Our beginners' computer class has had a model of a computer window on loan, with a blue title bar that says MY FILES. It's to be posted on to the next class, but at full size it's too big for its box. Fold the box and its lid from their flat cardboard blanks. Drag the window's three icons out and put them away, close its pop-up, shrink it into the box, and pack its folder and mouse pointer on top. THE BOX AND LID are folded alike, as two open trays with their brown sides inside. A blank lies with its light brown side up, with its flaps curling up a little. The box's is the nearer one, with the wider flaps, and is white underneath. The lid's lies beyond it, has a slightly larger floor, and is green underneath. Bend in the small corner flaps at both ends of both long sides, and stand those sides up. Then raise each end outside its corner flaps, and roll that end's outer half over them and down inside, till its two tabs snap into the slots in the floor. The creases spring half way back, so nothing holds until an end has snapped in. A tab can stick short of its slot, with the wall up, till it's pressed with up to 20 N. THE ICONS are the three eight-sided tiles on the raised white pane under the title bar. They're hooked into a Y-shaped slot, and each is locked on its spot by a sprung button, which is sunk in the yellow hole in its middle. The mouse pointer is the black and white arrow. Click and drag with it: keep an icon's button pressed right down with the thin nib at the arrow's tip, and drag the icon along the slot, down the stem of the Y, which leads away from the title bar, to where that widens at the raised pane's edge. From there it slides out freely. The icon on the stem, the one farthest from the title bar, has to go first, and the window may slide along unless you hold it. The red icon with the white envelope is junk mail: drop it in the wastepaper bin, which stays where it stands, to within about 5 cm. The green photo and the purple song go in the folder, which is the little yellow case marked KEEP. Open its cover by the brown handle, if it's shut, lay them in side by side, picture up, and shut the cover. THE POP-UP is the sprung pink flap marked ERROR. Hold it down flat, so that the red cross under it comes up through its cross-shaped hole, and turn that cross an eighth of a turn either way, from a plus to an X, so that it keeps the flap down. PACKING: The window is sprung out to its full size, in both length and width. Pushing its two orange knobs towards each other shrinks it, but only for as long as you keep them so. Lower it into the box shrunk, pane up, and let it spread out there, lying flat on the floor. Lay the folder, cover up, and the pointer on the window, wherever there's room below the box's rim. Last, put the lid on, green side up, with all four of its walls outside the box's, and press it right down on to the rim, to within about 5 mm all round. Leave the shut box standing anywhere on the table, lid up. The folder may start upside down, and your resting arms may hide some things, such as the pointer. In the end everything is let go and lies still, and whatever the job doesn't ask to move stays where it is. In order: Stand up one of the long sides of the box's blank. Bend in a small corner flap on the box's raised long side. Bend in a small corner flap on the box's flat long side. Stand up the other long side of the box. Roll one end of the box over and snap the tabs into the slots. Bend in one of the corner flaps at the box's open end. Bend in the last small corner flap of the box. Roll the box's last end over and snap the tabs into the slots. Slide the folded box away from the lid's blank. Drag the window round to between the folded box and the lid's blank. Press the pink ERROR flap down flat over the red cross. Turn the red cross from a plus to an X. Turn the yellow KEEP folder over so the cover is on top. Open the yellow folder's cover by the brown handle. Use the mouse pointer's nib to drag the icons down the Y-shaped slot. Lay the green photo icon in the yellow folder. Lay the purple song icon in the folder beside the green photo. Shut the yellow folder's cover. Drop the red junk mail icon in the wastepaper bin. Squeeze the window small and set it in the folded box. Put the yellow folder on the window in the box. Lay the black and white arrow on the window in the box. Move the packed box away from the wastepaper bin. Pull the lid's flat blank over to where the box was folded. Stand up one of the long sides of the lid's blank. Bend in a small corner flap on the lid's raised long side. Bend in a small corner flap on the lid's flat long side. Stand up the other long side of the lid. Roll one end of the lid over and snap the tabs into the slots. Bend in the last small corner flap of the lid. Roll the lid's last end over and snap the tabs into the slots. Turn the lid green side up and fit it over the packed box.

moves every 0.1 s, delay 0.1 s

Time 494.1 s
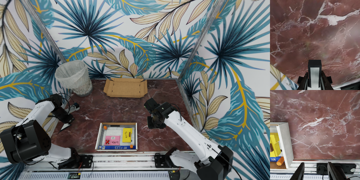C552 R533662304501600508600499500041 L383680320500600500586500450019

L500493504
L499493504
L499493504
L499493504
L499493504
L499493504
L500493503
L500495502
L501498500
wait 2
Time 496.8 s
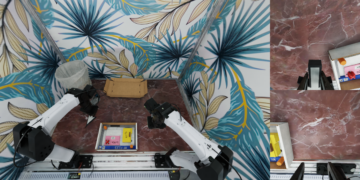C552 R533662304501600508600499500041 L430666328501600503595501470019

L537507485497485501490
L537509481497486501490
L538510480497486501490
L537512479497485502490
L537513480497485502490
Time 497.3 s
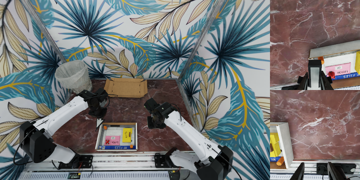C552 R533662304501600508600499500041 L445666322501600503598499480019

L538514480497485502490
L539513482498485501490
L538511484499486501490
L528508491500488500490
L524510494500489500490
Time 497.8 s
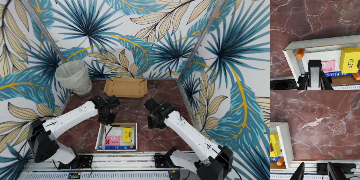C552 R533662304501600508600499500041 L460668313500600500600500490019

L521512495500490501490
L522513494500492501490
L521513494500493501490
L514510497500494501490
L509512500500495501490
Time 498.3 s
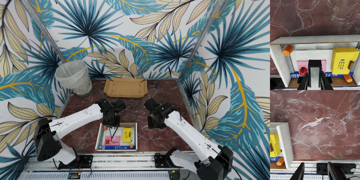C552 R533662304501600508600499500041 L466670309500600500600500497019

L506514502500496501490
L505516501
L503519500
L501521499499499503490
L501522498498499503490
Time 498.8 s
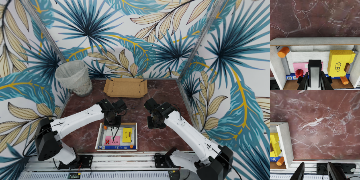C552 R533662304501600508600499500041 L468672310502600501600498500019

L501519498499499503490
L501516498499499503490
L500514498499499503490
L500513498499499503490
L499513497498499503490
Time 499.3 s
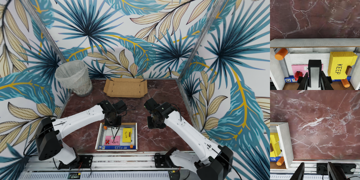C552 R533662304501600508600499500041 L469674310502600501600498500019

L499513497498499503490
L499513497498499503490
L499513497498499503490
L499513497498499503490
L499513497498499503490
L499511497498499503490
L500506498
hold
